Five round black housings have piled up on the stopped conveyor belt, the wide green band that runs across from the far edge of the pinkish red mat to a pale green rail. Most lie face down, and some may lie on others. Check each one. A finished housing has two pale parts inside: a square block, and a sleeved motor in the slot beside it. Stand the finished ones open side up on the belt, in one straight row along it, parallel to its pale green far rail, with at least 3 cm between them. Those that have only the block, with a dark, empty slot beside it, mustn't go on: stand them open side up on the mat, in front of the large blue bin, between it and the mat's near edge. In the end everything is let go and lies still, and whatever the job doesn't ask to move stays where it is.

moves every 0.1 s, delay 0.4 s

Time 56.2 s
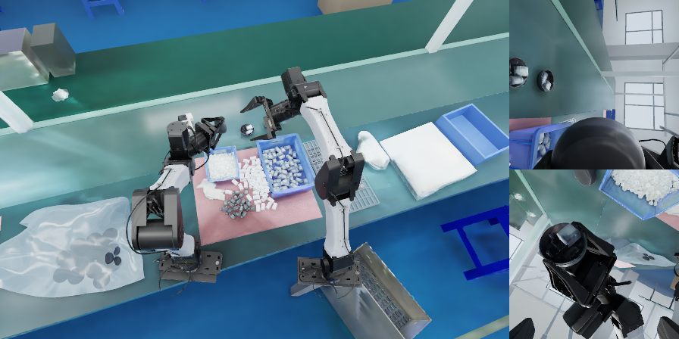C561 R495674384414550494533547418092 L476684393562517577519402507060

R501486492498499504500 L509479486514507499490
R501486492498499504500 L507482491512505500490
R501486493498499504500 L505485494510504500490
R501487494499499503500 L505485496509503500490
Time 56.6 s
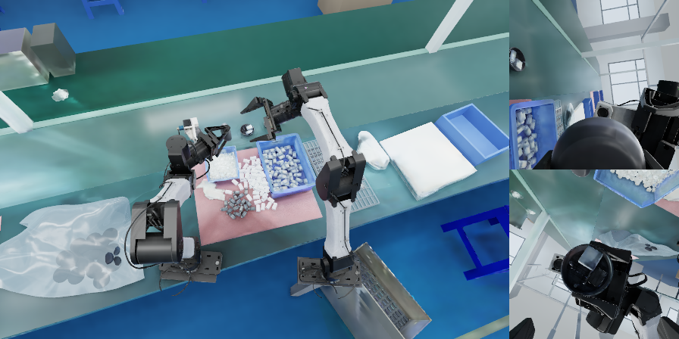C561 R495673382413548492531543415092 L481680383571504570516402490060

R501489495 L504485497509503500490
R501493497 L504486497508502500490
R500497498 L504487498508502500490
L503488498507502500490
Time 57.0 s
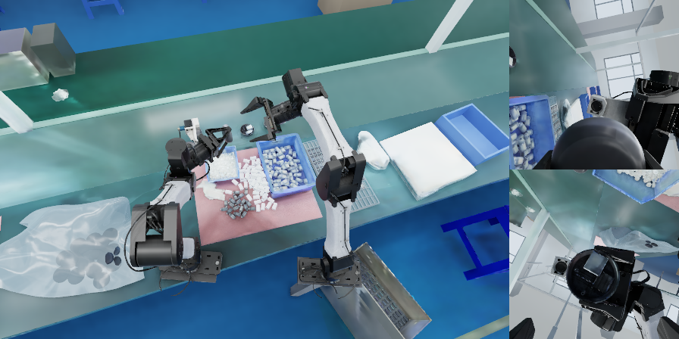C561 R495671381412546491531542415092 L482678380573502568515402486060

L502490499506501500490
L501493500504501500490
L501496500
hold
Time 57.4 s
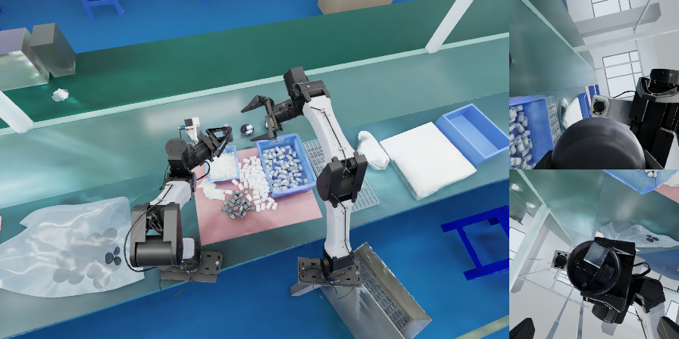C561 R495669380411545491530542415092 L483677380574500567515403483060

hold
hold
hold
L500501502
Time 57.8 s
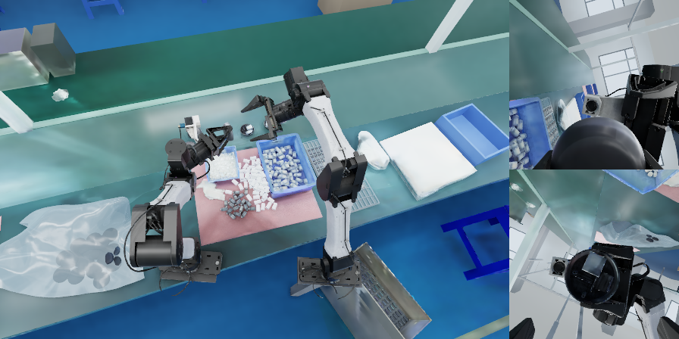C561 R495669380411545491530542415092 L483675379575497566515404478060

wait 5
R491503501
R481504501
R472507501
R465511499
R465514499
R470513502
